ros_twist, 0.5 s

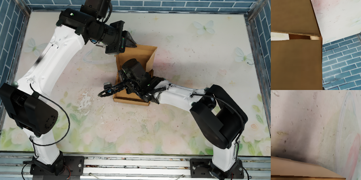R 367 73 48, 52 51 -69, 68 25 69, 0. L 395 21 242, 12 -72 -68, 96 -10 27, 2. Camera 0 9 839, 36 0 -93, 2 -100 0

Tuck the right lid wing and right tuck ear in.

right_twist: {linear: {x: -0.030, y: -0.051, z: 0.025}, angular: {x: -0.02, y: -0.07, z: -0.08}}
right_gripper: {position: 0.000}
left_twist: {linear: {x: 0.000, y: 0.000, z: 0.000}, angular: {x: 0.00, y: 0.00, z: 0.00}}
left_gripper: {position: 0.000}
